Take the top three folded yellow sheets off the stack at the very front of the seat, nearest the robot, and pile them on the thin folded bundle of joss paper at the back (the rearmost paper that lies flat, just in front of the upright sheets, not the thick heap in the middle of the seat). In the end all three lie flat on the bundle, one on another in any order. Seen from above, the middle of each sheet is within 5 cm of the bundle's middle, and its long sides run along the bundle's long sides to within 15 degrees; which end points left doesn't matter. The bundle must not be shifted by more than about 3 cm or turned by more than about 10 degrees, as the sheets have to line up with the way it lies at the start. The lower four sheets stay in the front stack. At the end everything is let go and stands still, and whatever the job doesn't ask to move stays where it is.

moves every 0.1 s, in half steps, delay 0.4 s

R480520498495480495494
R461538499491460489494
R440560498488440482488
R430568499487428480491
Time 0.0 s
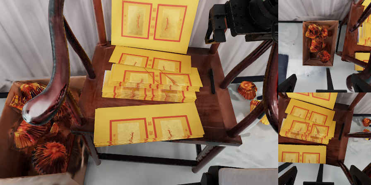C554 R552564335492590544599502515095 L417564320494589544599501512095

R425580500486420475486
R423584501487414473490
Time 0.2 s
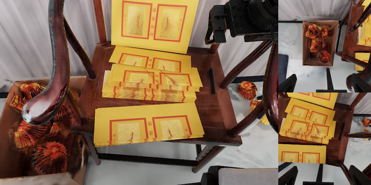C554 R550567335491591541598501520090 L417564320494589544599501512095

R423594501487410473484
R423600501487410473489
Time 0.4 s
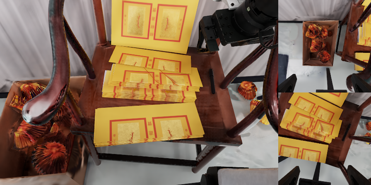C554 R544572334488593535593498537081 L417564320494589544599501512095

R427610502486410475483
R429616503488410476488
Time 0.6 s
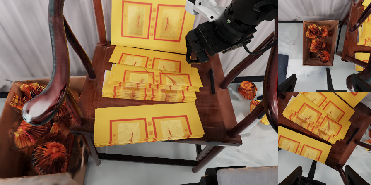C554 R537579334486595528582495557072 L417564320494589544599501512095

R439616502489416478484
R448612502491422479489
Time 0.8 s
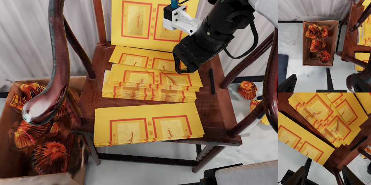C554 R531587333487597520567494574061 L417564320494589544599501512095

R455602504492432483487
R462594504494440486492
